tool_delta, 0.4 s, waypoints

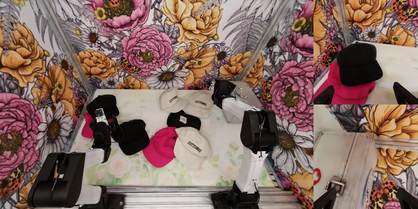R 456 611 632, 68 35 65, 26 -94 24, 93. L -295 648 445, -30 22 93, 95 2 30, 93. Camera 795, 0 76 64, 100 0 0

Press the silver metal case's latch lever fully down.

R497495504501498499499 L500500500
